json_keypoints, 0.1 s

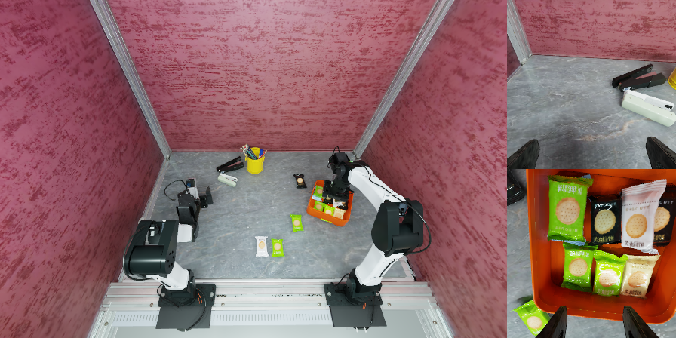R 355 -280 115, 13 -3 -99, -31 -95 -1, 47. L 397 315 115, 96 5 -28, 7 -100 5, 92. Camera -131 74 893, 64 -1 -77, -1 -100 1
{"right": {"points": [338.9, -276.0, 233.4, 365.4, -247.8, 114.9, 344.7, -312.0, 114.2]}, "left": {"points": [281.9, 308.7, 148.5, 400.7, 259.0, 117.7, 393.1, 370.5, 111.9]}}

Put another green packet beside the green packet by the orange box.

{"right": {"points": [330.0, -282.5, 217.9, 359.9, -257.9, 99.4, 335.3, -321.2, 99.5]}, "left": {"points": [281.9, 308.8, 148.5, 400.7, 259.1, 117.8, 393.1, 370.6, 111.9]}}
